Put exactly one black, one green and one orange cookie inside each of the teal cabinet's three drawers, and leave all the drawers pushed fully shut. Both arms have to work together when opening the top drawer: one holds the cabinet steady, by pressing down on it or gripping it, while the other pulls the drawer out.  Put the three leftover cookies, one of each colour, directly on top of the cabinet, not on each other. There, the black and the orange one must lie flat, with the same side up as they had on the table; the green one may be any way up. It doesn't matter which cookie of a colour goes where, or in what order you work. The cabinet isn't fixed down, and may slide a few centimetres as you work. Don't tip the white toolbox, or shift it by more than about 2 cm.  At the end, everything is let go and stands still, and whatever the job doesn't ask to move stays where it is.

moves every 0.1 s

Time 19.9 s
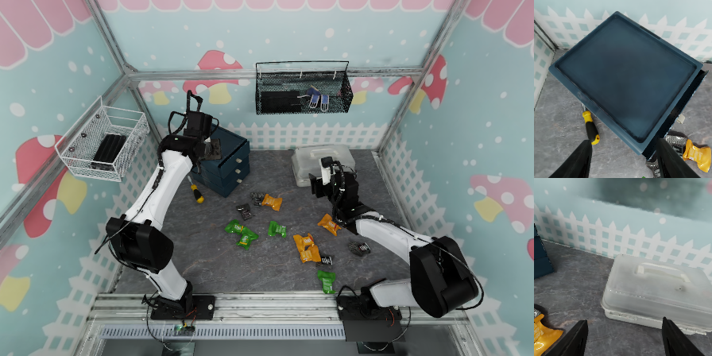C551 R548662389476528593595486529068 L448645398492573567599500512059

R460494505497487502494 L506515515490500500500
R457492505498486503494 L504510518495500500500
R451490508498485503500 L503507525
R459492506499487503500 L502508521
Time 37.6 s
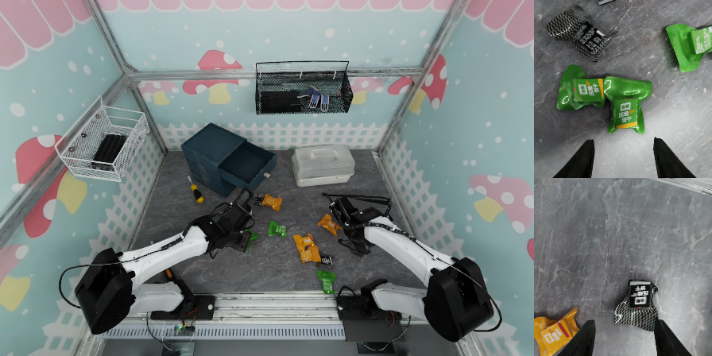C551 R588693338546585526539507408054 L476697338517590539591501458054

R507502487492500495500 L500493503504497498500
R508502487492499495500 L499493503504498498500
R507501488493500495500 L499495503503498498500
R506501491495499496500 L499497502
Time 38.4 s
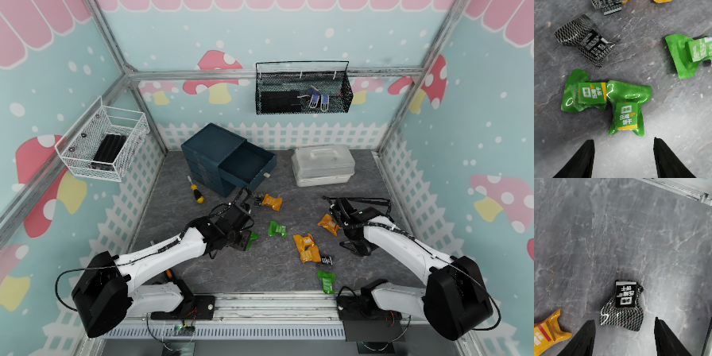C551 R589694334549585520539499408054 L476695338518589543592501460054

hold
hold
hold
hold
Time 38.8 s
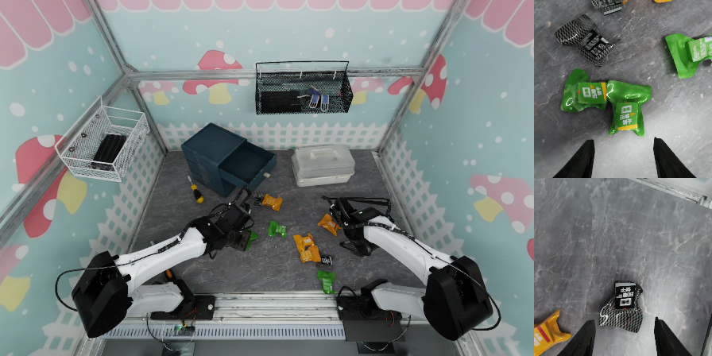C551 R590694334550584520539498408054 L476695338518589543592501460054

R504511502501504500500 L503512502
R509522503501509500500 L507522504
R512531505501512500500 L509531506
R511532508503512501500 L511533508
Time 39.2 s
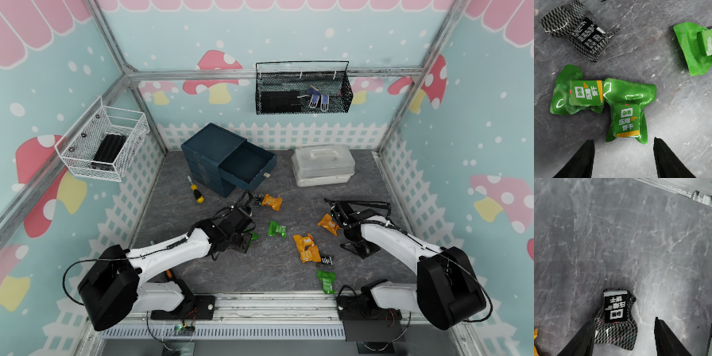C551 R593701332553584512533493406054 L477703339516590541592502460054

R507528511506509502500 L512527510
R505525512507506503500 L512522511502500498500
R504522513507503503500 L511519511503500498500
R503522513506502502500 L509519510502500498500
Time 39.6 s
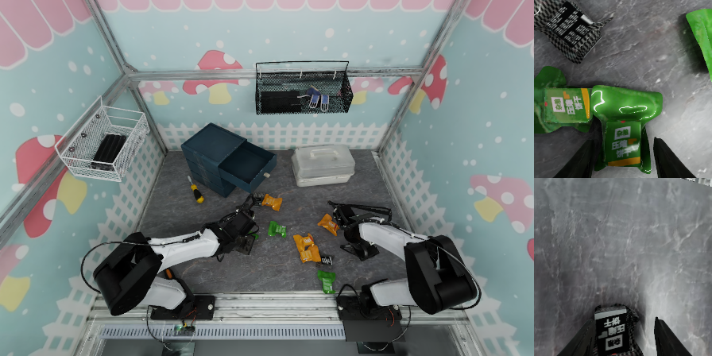C551 R597709333554584510526494404054 L479711341516590541592502460054

R501515512506500502500 L506513507
R498508510505500502500 L505506506
R498501509505500502500 L505501504
R498500508504500502500 L503501502
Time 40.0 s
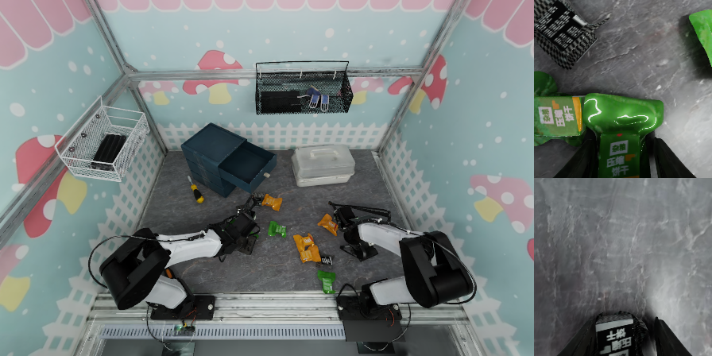C551 R597712334553584511526496404054 L480713342517589542592501460054

R498500506503500501496 L502502501
R498500505503500501500 L501502500
R498500504 L500502500
R499500502
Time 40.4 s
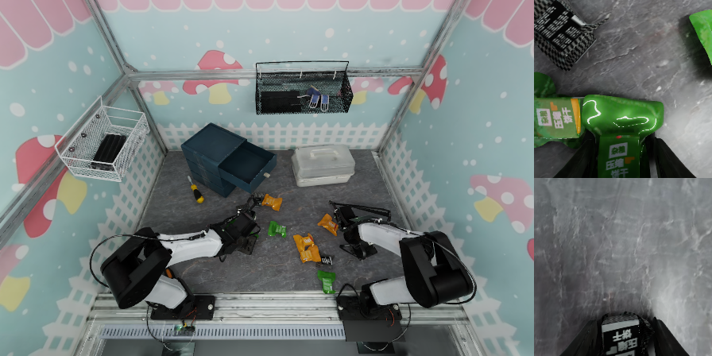C551 R597712335553584513526498404051 L480713342517589542592501460054

hold
hold
R499500500500500501492 L501500500500501500488
R500500500500500501492 L501500500500501499488
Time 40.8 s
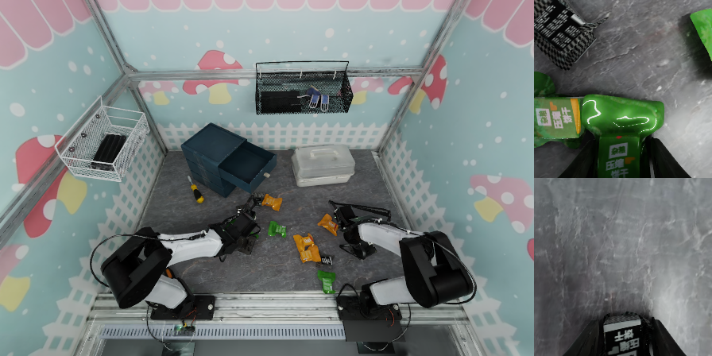C551 R597712336553584513526499404046 L480713342517589542592501460046

R500500500500500501495 L501500500500501499493
hold
hold
hold
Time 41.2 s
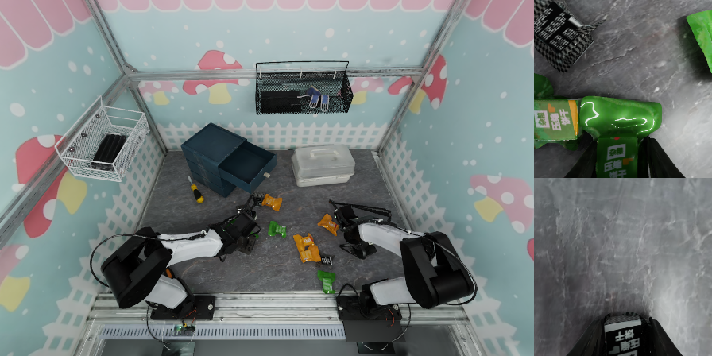C551 R597712336552584514526499403043 L481713342518589542592500460043

R499500499499500500460 L499500499500500500460
R499500499500500500460 L499500500500500500460
R499501499500500500471 L499500499500499500471
R499501499500501500471 L499500499500499500471
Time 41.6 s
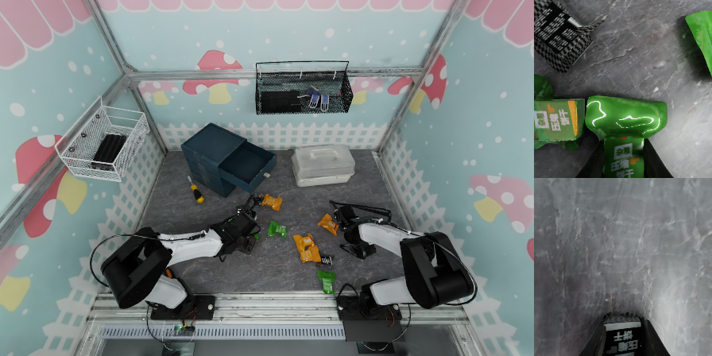C551 R597712336553584514526499403030 L481713342518589542591500459030

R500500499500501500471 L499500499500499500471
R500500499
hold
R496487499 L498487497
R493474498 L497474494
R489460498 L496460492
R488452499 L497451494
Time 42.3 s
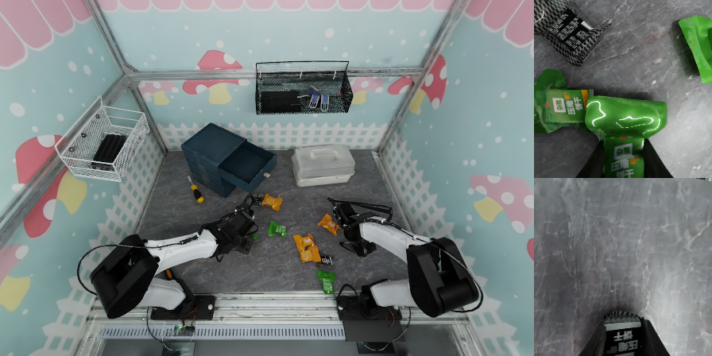C551 R594704336552584515526502403019 L479706340519589542592500460030

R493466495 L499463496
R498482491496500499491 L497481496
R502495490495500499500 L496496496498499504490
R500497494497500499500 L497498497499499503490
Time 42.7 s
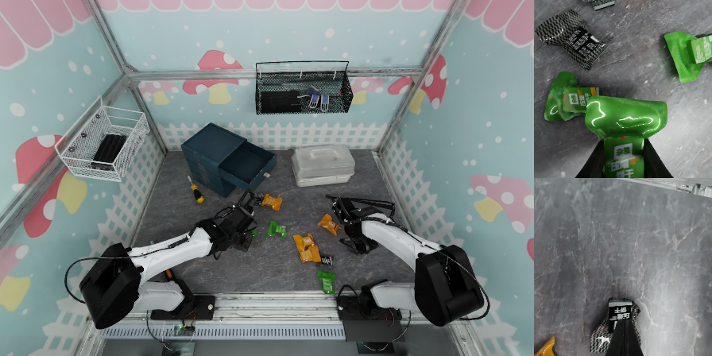C551 R594699335552584514525500403000 L479701339519589542592500460030

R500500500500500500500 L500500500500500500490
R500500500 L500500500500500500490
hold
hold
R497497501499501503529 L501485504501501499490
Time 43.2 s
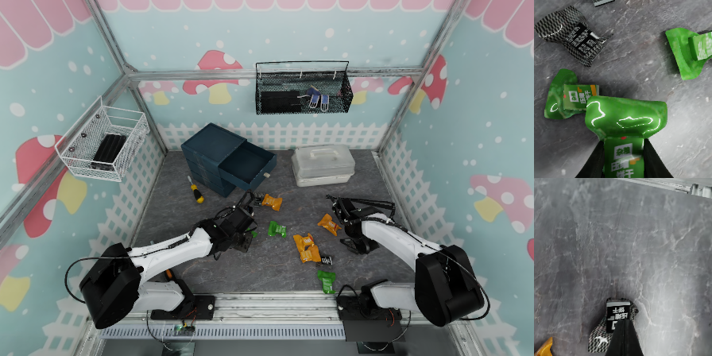C551 R594699335552584513525500403004 L479701339518589541592500460030

R495495502498501506529 L501470507502502499490
R493492503498502508520 L503456510504504498490
R492489505498502509530 L504447513505505497490
R492489504497502510530 L502448511504505498490
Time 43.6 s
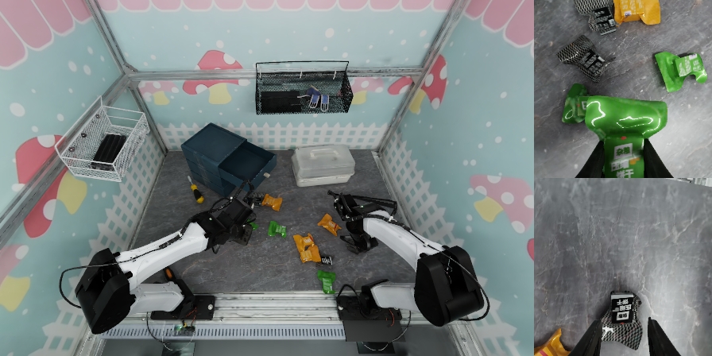C551 R592697336546588512523501403049 L480689342521587545591499458030

R492490502496502510516 L500453508502506500490
R493493500496501508500 L499466504501505500490
R495496499496500505500 L499466504501505500490
R497498499497499502500 L499464506501505500490
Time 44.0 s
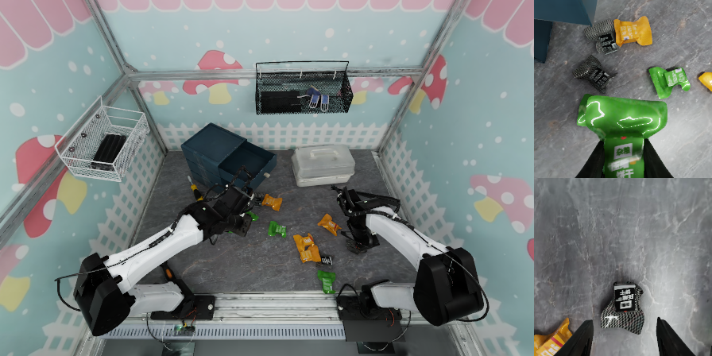C551 R590695336540591509520501402057 L480677345523586546590500456030

R499498500 L501455510502506499490
R499498501 L502463509502505499490
R500498502 L501469510501506500490
R499499502 L501471512500506501490
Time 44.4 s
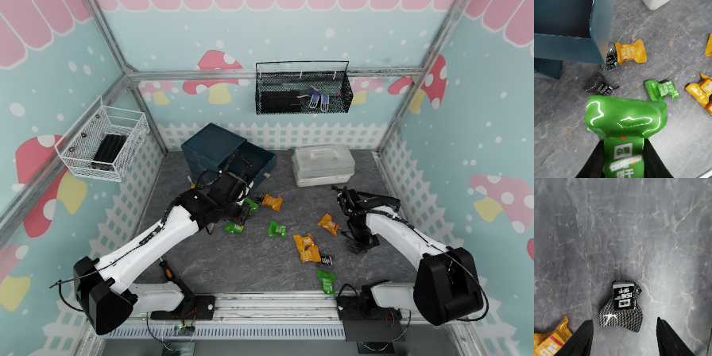C551 R590695336540591508521500402057 L480665349526584549588500453030

L502464518501506500490
L503469515502505499490
L503473518502506499490
L504477523501506500490
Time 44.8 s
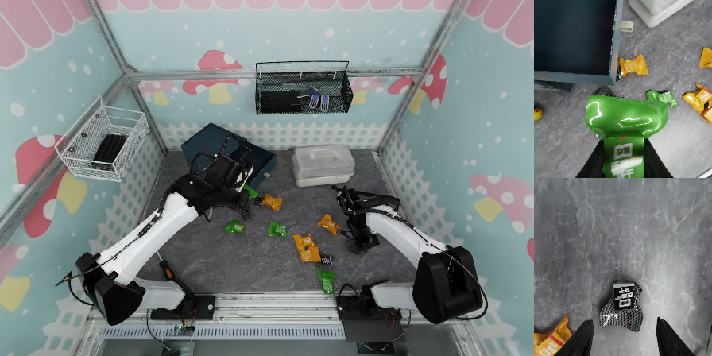C551 R590695336540592508521499402057 L480655355527582550587501451030

L505473532501506499490
L506478525502506499490
L505483526502506499490
L506489530501506499490
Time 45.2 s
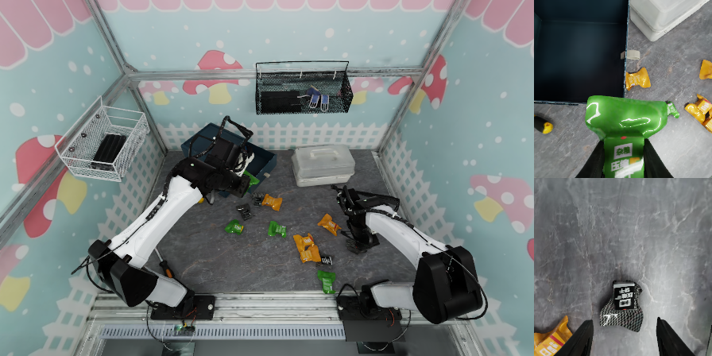C551 R590695336540592508521499402057 L481649365529581551586501449030

L506488541501505498490
L506491533501504498490
L507495531501505498490
L508497532501505498490
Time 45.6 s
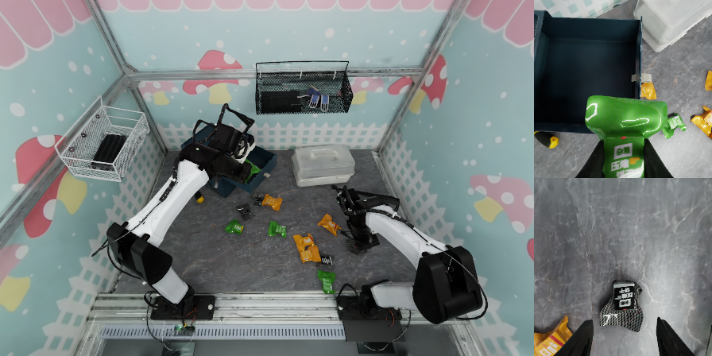C551 R590695336540592508521499402057 L482648376529581550586501449030

L508498542502505498490
L506500535502504499490
L506501534501504499490
L507499536502504498490
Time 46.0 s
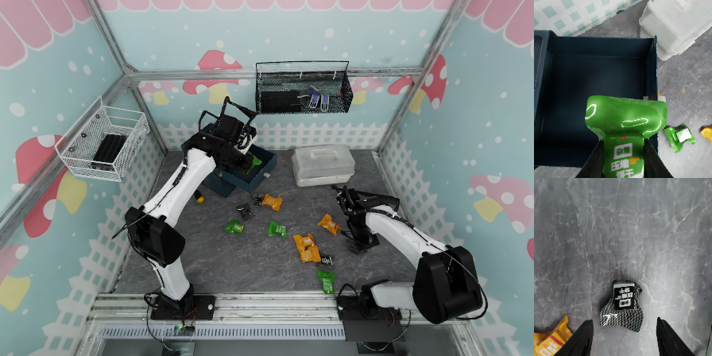C551 R590695336540592508521499402057 L483650388530581550585501448030

L508497545503504497490
L505500535502503498490
L506509531499503500490
L507515530498504500490
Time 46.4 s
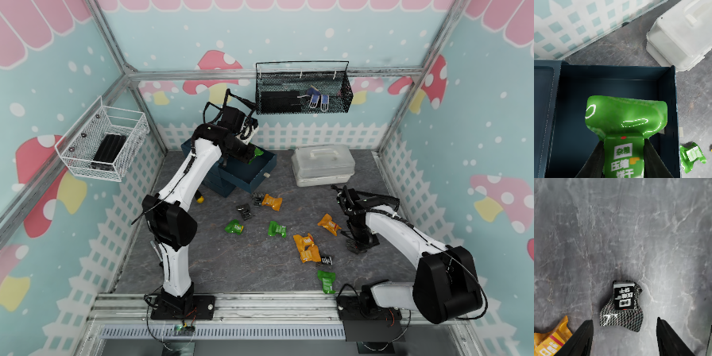C551 R590695336540592508521499402057 L484651400530581551585501447030

L507513527498504500490
L504523518496503501490
L502528508494503502490
L504530504494503503490
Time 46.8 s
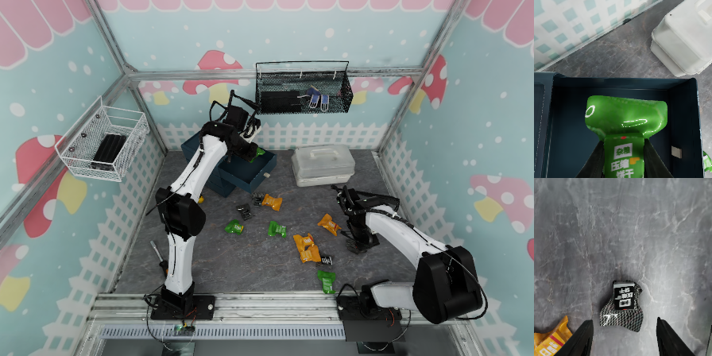C551 R590695336540592508521499402057 L485657406529583548585501447030

L504534505494502503490
L504538505493502504490
L504539505493502504490
L504534506494502503490
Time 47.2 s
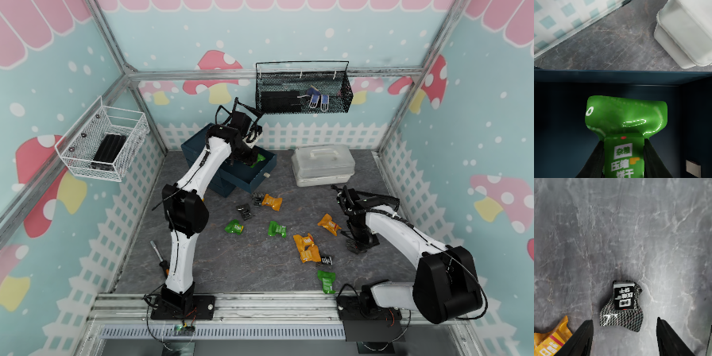C551 R590695336540592508521499402057 L485667406527587542584500446030

L504530505495502503490
L503520504497502502490
L503513503
L502507503
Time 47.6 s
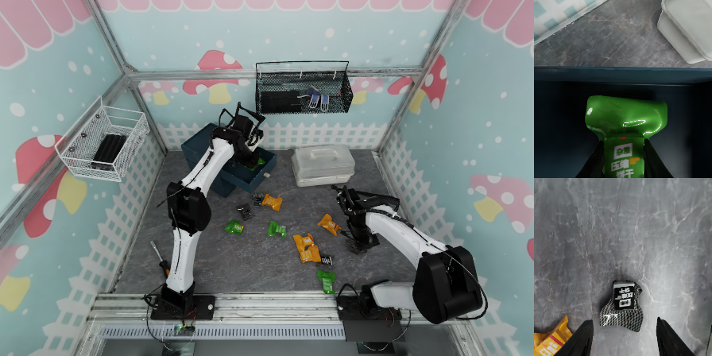C551 R590695336540592508521499402057 L486672407525589539584499446030

L502506502
L502506502500502501515
L502506502500501501515
L502506502500501501513
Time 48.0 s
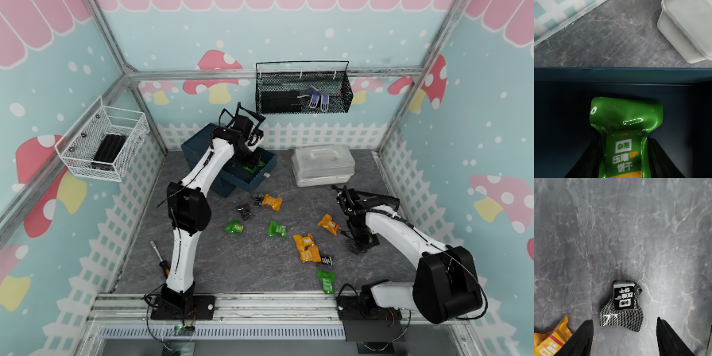C551 R590695336540592508521499402057 L486672407525589539584500446043

L502505502
L502504501
L502502501
L500484499503500498500
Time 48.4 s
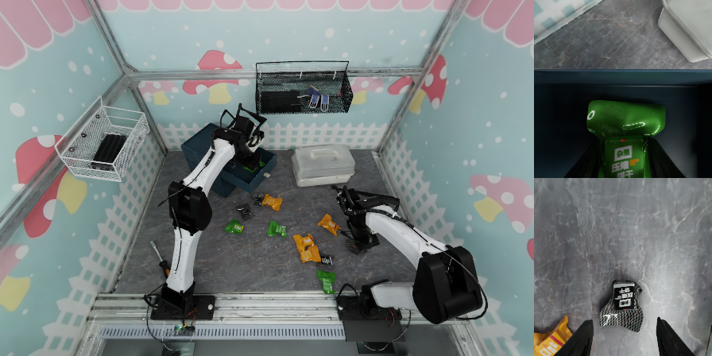C551 R590695336540592508521499402057 L486673407525589538584500445044

L499469497506500496500
L498461496507500495500
L497447495510500493500
L496434493512500492500
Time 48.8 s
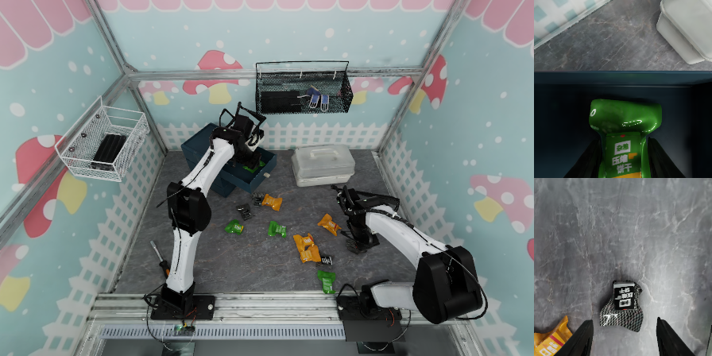C551 R590695336540592508521499402057 L486670407526588540584500445044

L497429492513500491500
L504438485511502492500
L509454477507503494500
L514467471503505496500
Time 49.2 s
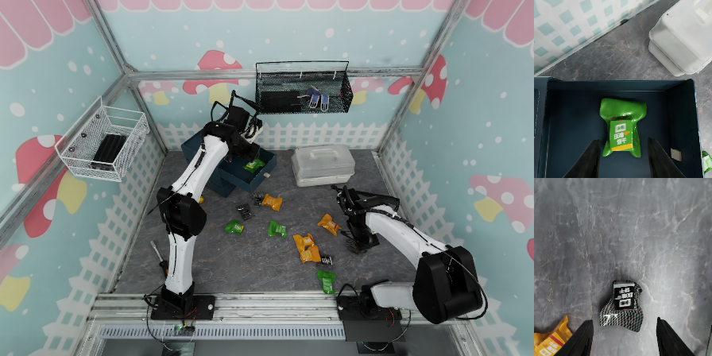C551 R590695336540592508521499402057 L487657405530582548583502444044

L519476469501505497500
L521480469501505497500
L519483467500505498500
L516482468500504498505
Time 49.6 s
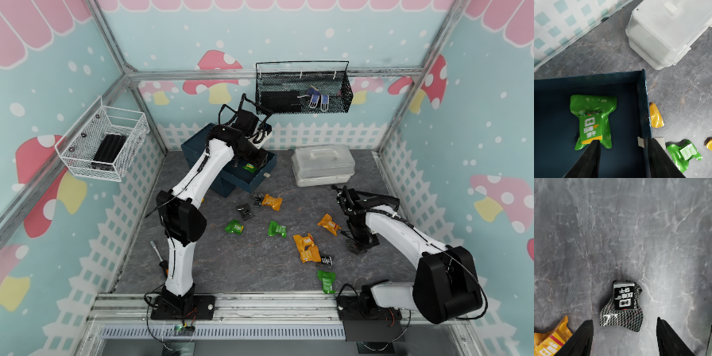C551 R590695336540592508521499402057 L495656397534583544578501438044

L516480470501503498505
L508482477
L506483479500501498500
L504484481
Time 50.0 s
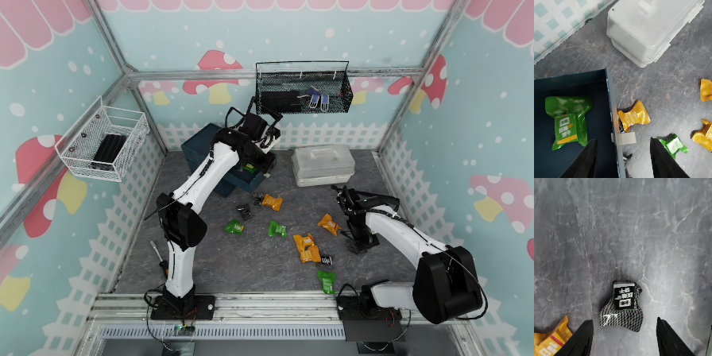C551 R590695336540592508521499402057 L501655391536583542575501433048

L505484480500500498500
L501484483
L502482484501500498500
L500483485
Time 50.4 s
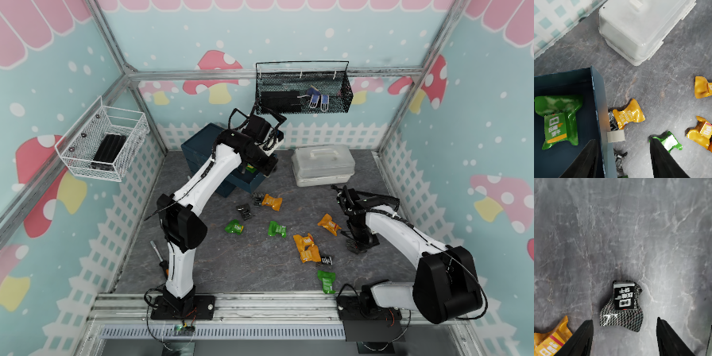C551 R590695336540592508521499402057 L503655388537584540573501432048

L499484485
L500484484501499498500
L500483485501500498500
L500482487
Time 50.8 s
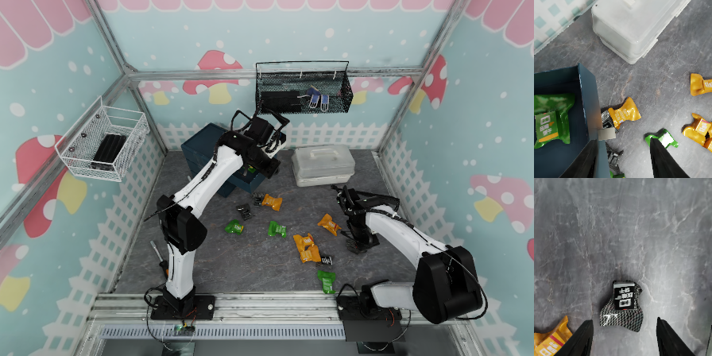C551 R590695336540592508521499402058 L505655385537584539572501431048

L498483489
L497483490
L495483491501498498500
L494483492501498498500
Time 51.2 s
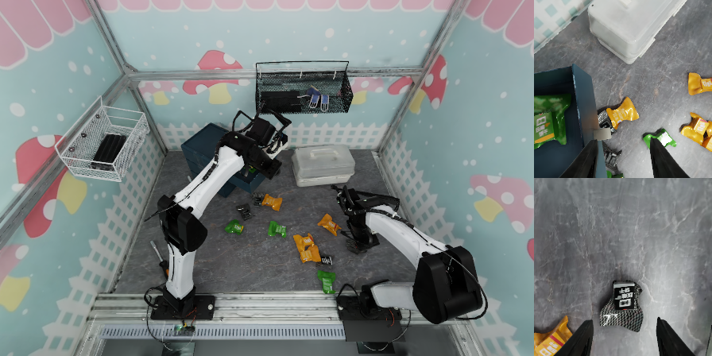C551 R590695336540592508521499402058 L506655384537584539572501430048

L494483492501498498500
L494482493501498497500
L495483494501498498500
L497488496
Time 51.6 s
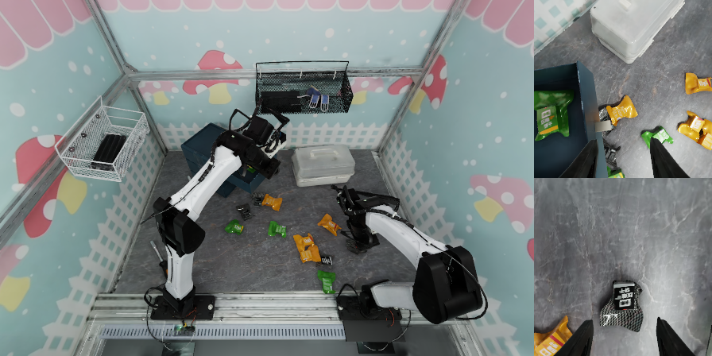C551 R590695336540592508521499402058 L504652382538584540573500431048

L499494499
hold
hold
L501501502
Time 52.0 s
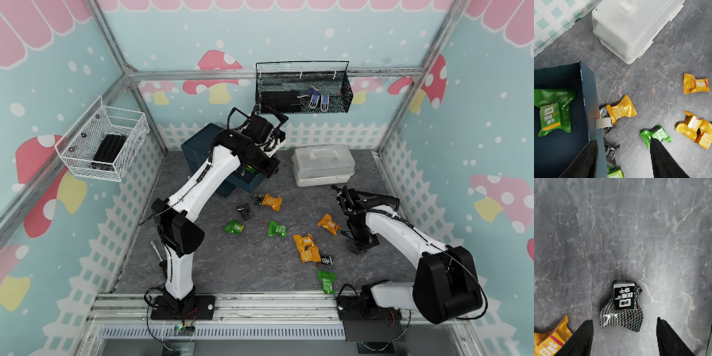C551 R590695336540592508521499402058 L504650382538583540573500432048

L501502502
L501503502
L501503502
L501503502
L501503501
L501503501
L501503501
R504514501 L501503501
R507529502500501500500 L501503501
R510542502 L501503501
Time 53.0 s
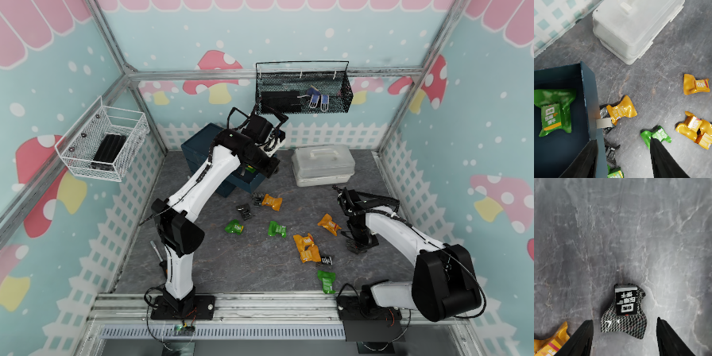C551 R591699336540591507520499402058 L504650382538583541573500432048

R509541501 L501503501
R506532505 L501503501
R504526507503499501500 L501502501
R504524505
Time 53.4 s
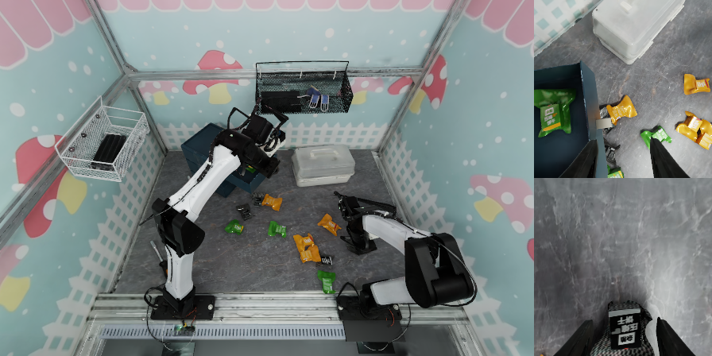C551 R593709337540591506519499402058 L504651382537584540573500432048

R503518501
R501511500
R499506500 L506507493500503500500
R500505497 L511515487499505501500
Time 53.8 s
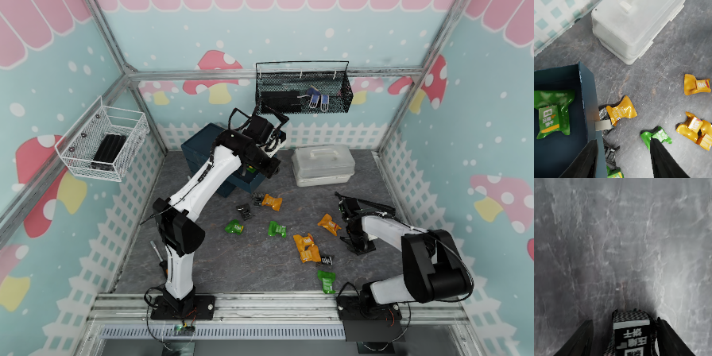C551 R594711338540591509519501402058 L505653382537584539573500431048

R500505495498499500493 L515521480499507501500
R500505494498499500493 L516516477500508501500
R500505494498499500487 L516507477502508499500
R500503496498500500491 L516502479503508498500
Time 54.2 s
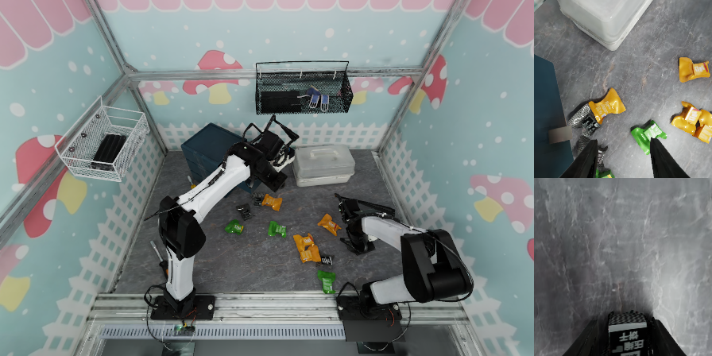C551 R594712337540591508519500402045 L511664375536588532567499426048

R500501498499500501460 L517505477503509498500
R500500500500500501460 L518511475502510499500
R499500500500500501471 L520515473501510500500
R499500500500500501471 L514506480502508499500
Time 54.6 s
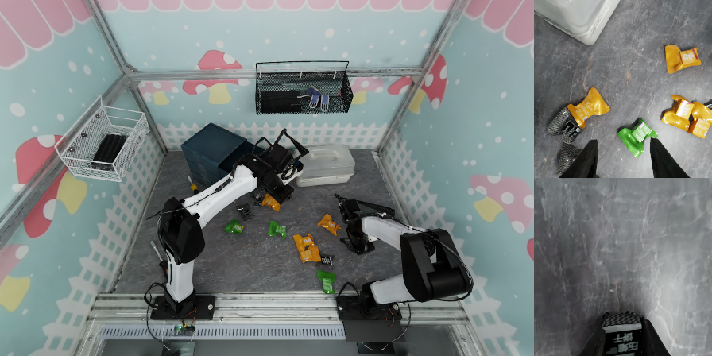C551 R594713337540592507520499402030 L517672367537589527560499420048

R497485500500500500471 L511502484503506499500
R494470499 L509501487503506499500
R493462499 L507501487502505499500
R492458503501494500490 L509504484501506499500
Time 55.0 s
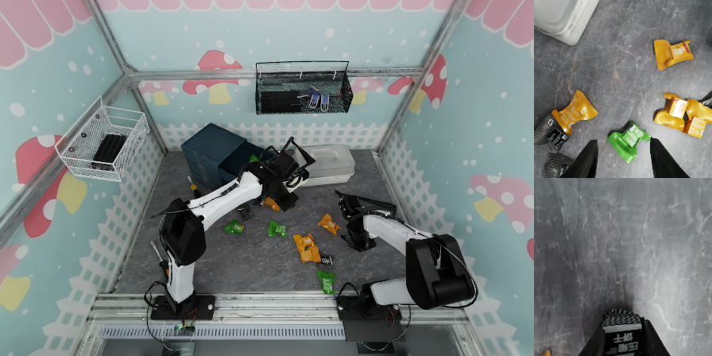C551 R593705338539592509521501402030 L521676363538589525556499417048

R494461500500488498490 L512508480501507500500
R496469500498482497490 L514512478500508500500
R497474503499477496490 L515514477500509501500
R498478507499474495490 L515516478500508501500
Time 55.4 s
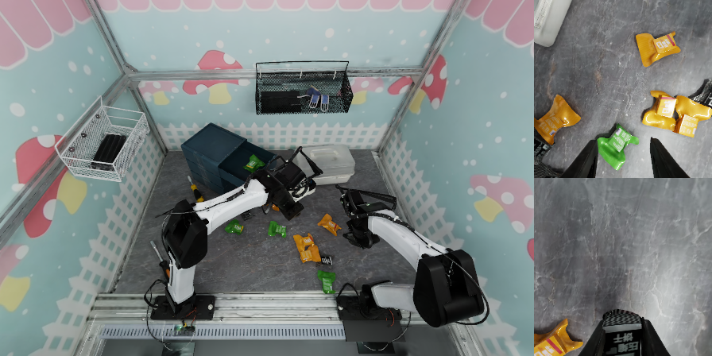C551 R591697339538591515536501407030 L526680356539589522549500413048

R498480510501472494490 L515519479500508502500
R498480512502471494490 L515524479499508503500
R498480514503471494490 L515527479499508503500
R497482515504471494490 L514529479498508503500
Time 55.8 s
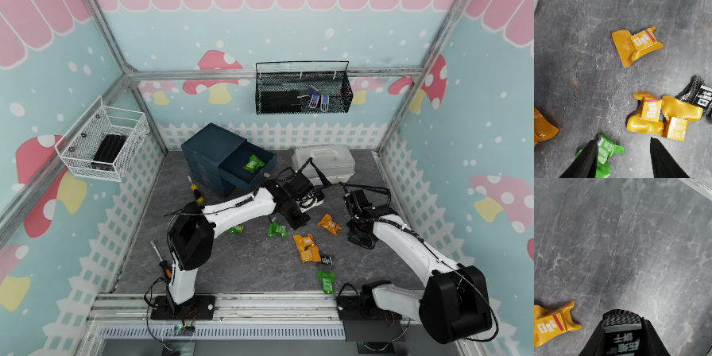C551 R590693341535590525559499419030 L532686349540590518541500409048

R497483515504471495490 L513528479498508504500
R497484516504471496490 L514527479499508503500
R496485515504471497490 L514527479499509503500
R495485516505471497490 L508519485499506503500
